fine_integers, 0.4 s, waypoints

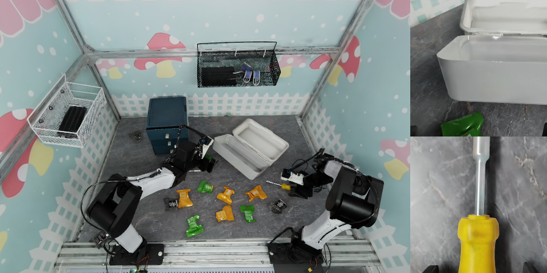R 260 -364 19, 13 38 -92, 94 -34 -1, 61. L 378 21 140, 64 -63 -44, -70 -72 0, 92. Camera -119 45 883, 63 0 -78, -1 -100 0
26019,-36441,1913,-23453,-16335,-4780,6078,37837,2058,13953,22001,-8928,13618,9212

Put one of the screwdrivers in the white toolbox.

26061,-36383,1909,-23404,-16481,-4775,2070,37826,2044,13928,22038,-8944,13582,9224
